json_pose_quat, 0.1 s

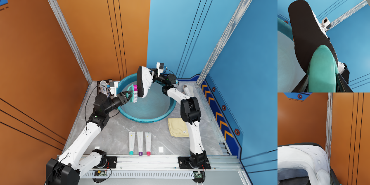R 530 8 341, 25 90 36, 96 -28 3, 21. L 307 106 354, 62 -78 2, -45 -33 83, 43. Camera -124 57 882, 64 1 -77, 1 -100 0
{"right": {"position": [0.530, 0.008, 0.341], "rotation": [0.489, -0.444, -0.351, -0.664], "gripper": 0.021}, "left": {"position": [0.307, 0.106, 0.354], "rotation": [0.576, 0.700, 0.026, 0.422], "gripper": 0.043}}

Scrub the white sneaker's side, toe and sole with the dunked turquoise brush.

{"right": {"position": [0.528, 0.008, 0.342], "rotation": [0.488, -0.439, -0.355, -0.665], "gripper": 0.000}, "left": {"position": [0.309, 0.106, 0.354], "rotation": [0.576, 0.699, 0.032, 0.423], "gripper": 0.000}}
